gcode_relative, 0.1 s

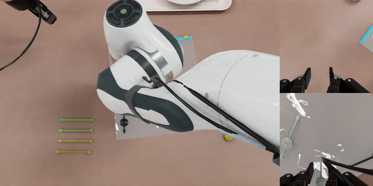R 347 51 16, 0 0 -100, -93 38 0, 32. L 497 287 124, 20 -17 -97, -65 -76 0, 40. Camera -1 0 865, 35 3 -94, 3 -100 -2

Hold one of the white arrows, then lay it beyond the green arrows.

T1 G91 G1 X0.0 Y0.0 Z0.0 A0.0 B0.0 C0.0 S29.3
T2 G91 G1 X0.0 Y0.0 Z0.0 A0.0 B0.0 C0.0 S39.4
